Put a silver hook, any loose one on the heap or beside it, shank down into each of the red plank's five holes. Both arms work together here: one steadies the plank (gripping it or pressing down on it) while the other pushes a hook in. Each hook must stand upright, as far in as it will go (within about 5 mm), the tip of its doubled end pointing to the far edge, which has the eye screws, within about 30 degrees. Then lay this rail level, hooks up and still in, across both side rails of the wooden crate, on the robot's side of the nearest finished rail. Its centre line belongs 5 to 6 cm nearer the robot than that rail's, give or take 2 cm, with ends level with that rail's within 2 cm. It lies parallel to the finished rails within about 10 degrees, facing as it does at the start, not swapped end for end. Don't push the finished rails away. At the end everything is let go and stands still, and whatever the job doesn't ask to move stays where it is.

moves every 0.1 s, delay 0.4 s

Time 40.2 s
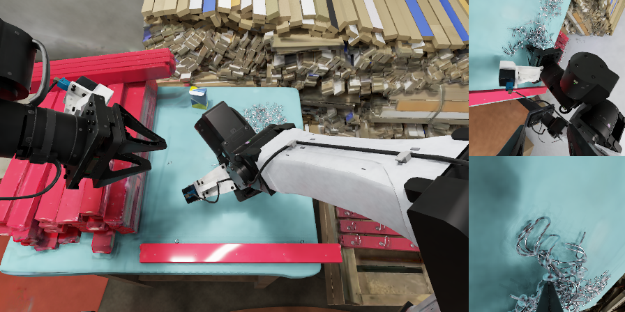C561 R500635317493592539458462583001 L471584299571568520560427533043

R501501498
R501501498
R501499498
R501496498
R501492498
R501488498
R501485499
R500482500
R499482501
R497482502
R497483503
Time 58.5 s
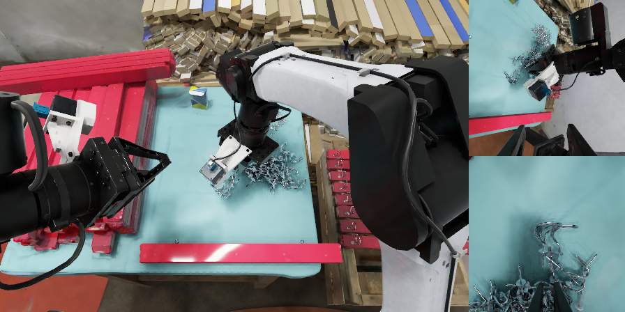C561 R500633317484597481424500565012 L473584295558562553563425518043

R500501499
R500503499501500499500
R500507497503501497500
R498510497505501496500
R497510499507501496500
R494507502510501496500
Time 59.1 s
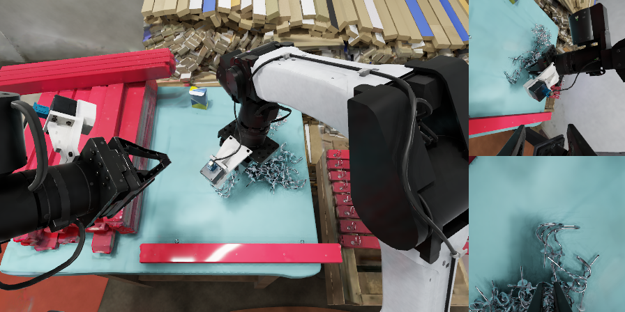C561 R501633316485597480424501565012 L473584295558562553563425518043

R493501506510500498500
R494496509510500499500
R494491512509500500500
R495490511509500500500
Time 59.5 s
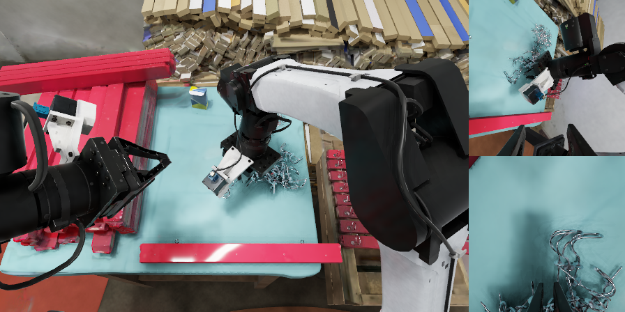C561 R502639312489597479425506566012 L473584295558562553563425518043

R495490511508500501500
R495490511508500501500
R495491510507500501500
R496492507505500501500
